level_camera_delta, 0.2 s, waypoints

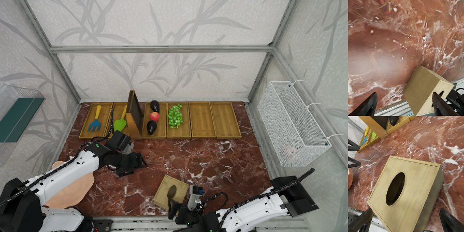R 23 793 206, -42 55 72, 84 53 8, 93. L -159 772 340, 48 87 11, 85 -49 19, 74. Camera 886, 0 77 64, 100 0 0

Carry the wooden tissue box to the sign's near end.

R501500500500500500499 L571499459489539481501
